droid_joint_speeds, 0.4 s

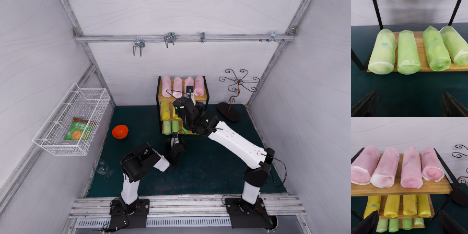R joints 54 106 119 -45 53 25, 383 -6 402, 95 -5 -31, -5 -100 1, 80. L joints -48 112 40 47 -41 -18, 375 60 71, 95 -6 -31, -6 -100 0, 79. Camera -133 60 892, 65 0 -76, -1 -100 -1

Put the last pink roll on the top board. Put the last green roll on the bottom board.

[0.00, 0.00, 0.01, -0.01, 0.00, 0.00, 0.13, 0.00, 0.00, 0.00, 0.00, 0.00, -0.01, 0.13]
